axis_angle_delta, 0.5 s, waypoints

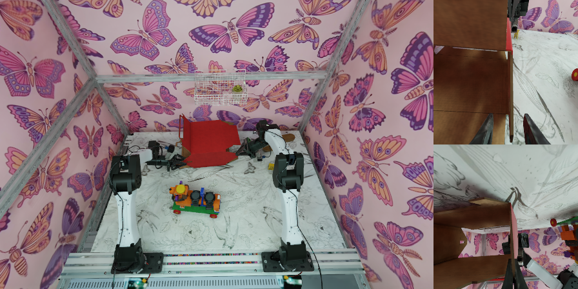R 483 -137 105, -1 76 -65, -99 6 9, 2. L 466 155 64, 7 -98 -21, -99 -9 7, 34. Camera -107 -27 906, 63 0 -77, -1 -100 -1

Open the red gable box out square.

right position: 0.0 0.0 0.0; gripper: 0.0
left position: 0.1 -3.1 0.4; rotation: -0.84 0.53 0.07 1.9; gripper: 3.4
